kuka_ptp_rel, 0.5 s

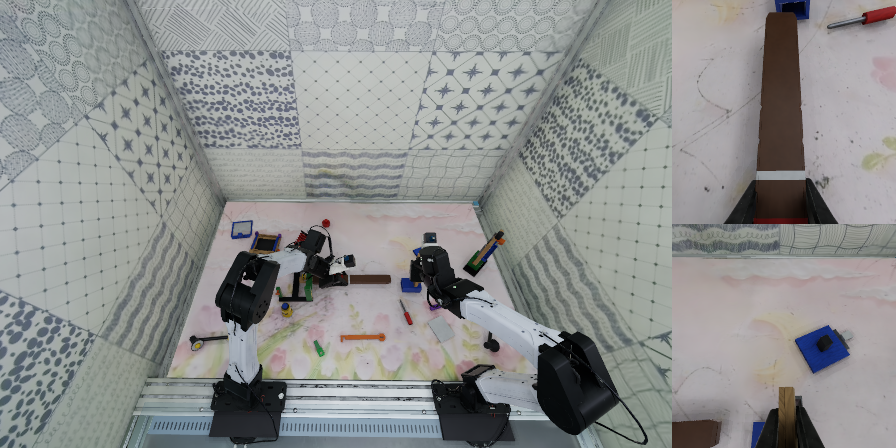R joints 24 75 42 -7 21 15, 361 -205 146, 79 -3 -61, -2 -100 3, 11. L joints -23 115 68 -21 39 57, 347 41 38, 0 -72 -70, -100 -2 2, 30. Camera -95 65 906, 62 1 -78, 1 -100 0

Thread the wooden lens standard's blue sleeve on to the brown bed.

R: PTP_REL {A1 2.93, A2 0.98, A3 0.33, A4 -0.35, A5 1.83, A6 1.08}
R: GRIP(0.0)
L: GRIP(0.0)
